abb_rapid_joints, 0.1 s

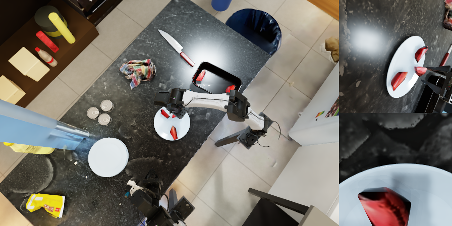R joints 33 131 112 -73 0 115, 366 -73 61, -3 -2 -100, -99 -13 4, 42. L joints -1 45 33 -36 29 -63, 233 225 163, 58 -50 -65, 51 -40 76, 19. Camera 213 137 1143, 16 -16 -97, -71 -71 0
T_ROB_R: MoveAbsJ [33.0,131.5,112.3,-73.1,0.1,115.4], vmax, fine, tool0;
T_ROB_R: g_MoveTo 42.0;
T_ROB_L: MoveAbsJ [-0.8,44.7,33.2,-36.2,29.4,-63.2], vmax, fine, tool0;
T_ROB_L: g_MoveTo 19.0;

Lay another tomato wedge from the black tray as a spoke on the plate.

T_ROB_R: MoveAbsJ [29.2,119.9,101.2,-72.4,0.5,110.6], vmax, fine, tool0;
T_ROB_R: g_MoveTo 42.2;
T_ROB_L: g_MoveTo 19.8;
